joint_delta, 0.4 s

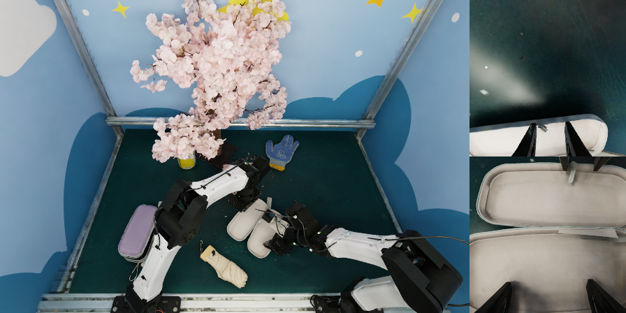R joints 40 81 25 2 -13 -17, 226 -92 19, 33 52 -79, 84 -54 -1, 79. L joints -42 127 103 -59 -3 -86, 333 2 38, 9 -4 -99, 70 -71 9, 28. Camera -122 67 891, 63 -3 -78, -1 -100 3

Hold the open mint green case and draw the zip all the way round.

R500513490462510502501 L498502503542510592501
